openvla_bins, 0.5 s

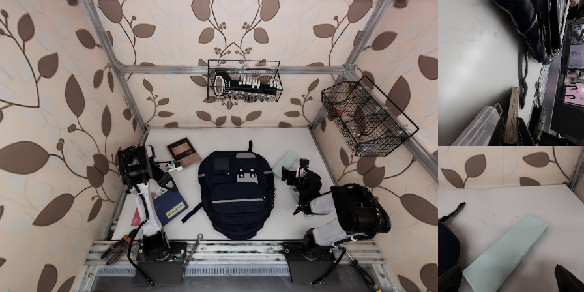R 376 115 922, -1 -54 84, 100 4 4, 93. L -216 214 892, 73 67 10, 33 -22 -92, 11. Camera 880, 0 -64 -77

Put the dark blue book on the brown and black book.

128 128 128 128 128 128 255 138 119 94 150 113 139 0
